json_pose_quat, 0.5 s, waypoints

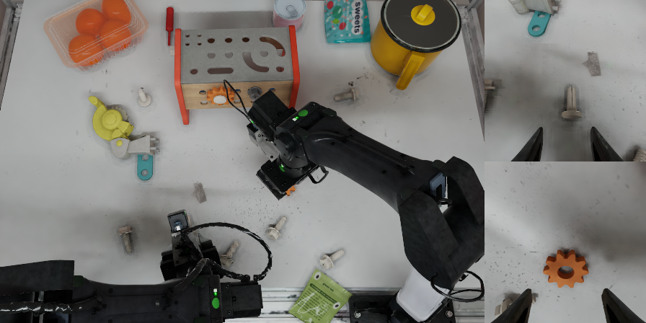R 263 -89 49, -2 0 -100, 64 -77 -1, 69. L 131 108 50, 66 20 -72, 26 -96 -2, 46. Camera 12 10 876, 33 -1 -94, 0 -100 1
{"right": {"position": [0.263, -0.089, 0.049], "rotation": [0.004, -0.941, -0.339, 0.008], "gripper": 0.069}, "left": {"position": [0.131, 0.108, 0.050], "rotation": [0.059, -0.920, -0.120, -0.369], "gripper": 0.046}}

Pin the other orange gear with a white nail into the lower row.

{"right": {"position": [0.264, -0.088, 0.014], "rotation": [0.004, -0.941, -0.338, 0.005], "gripper": 0.070}, "left": {"position": [0.148, 0.106, 0.016], "rotation": [0.047, -0.921, -0.115, -0.370]}}
